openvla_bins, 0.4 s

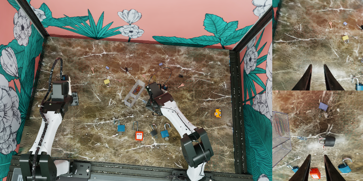R 97 90 1196, -8 18 98, 90 43 -1, 31. L -321 26 1143, 0 -19 98, 100 -8 -2, 29. Camera 1226, 0 -30 -95

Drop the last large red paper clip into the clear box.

128 128 128 128 128 128 83 128 128 128 128 128 128 78
